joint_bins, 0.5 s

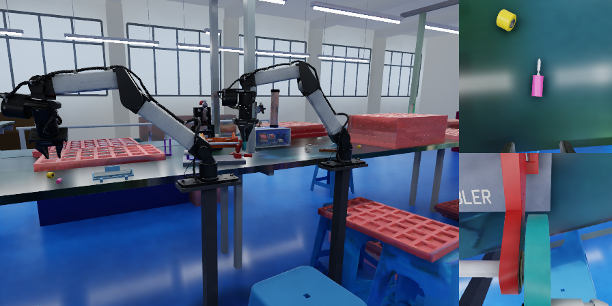R joints 62 124 114 -79 -1 79, 195 65 120, 0 2 -100, -29 -96 -2, 10. L joints 74 142 136 -77 29 76, 217 775 108, 49 -2 -87, -6 -100 -1, 29. Camera -882 649 288, 89 -42 -18, -43 -90 0

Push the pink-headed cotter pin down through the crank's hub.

128 128 128 128 128 128 0 128 128 127 128 128 128 78
